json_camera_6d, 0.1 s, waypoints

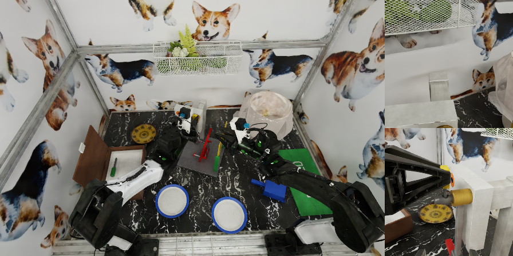R 108 18 776, -81 -44 40, 59 -64 49, 31. L 7 -39 795, 44 -69 57, 90 34 -29, 19. Camera 894, -1 -63 -77
{"right": {"position": [0.108, 0.018, 0.776], "rotation": [-0.045, -0.631, -0.775, 0.590, -0.643, 0.488], "gripper": 0.031}, "left": {"position": [0.007, -0.039, 0.795], "rotation": [-0.006, -0.643, -0.766, 0.896, 0.336, -0.289], "gripper": 0.019}}

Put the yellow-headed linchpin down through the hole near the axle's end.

{"right": {"position": [0.108, 0.017, 0.776], "rotation": [-0.049, -0.634, -0.771, 0.590, -0.642, 0.490], "gripper": 0.031}, "left": {"position": [0.007, -0.036, 0.800], "rotation": [-0.007, -0.638, -0.770, 0.893, 0.342, -0.292], "gripper": 0.000}}
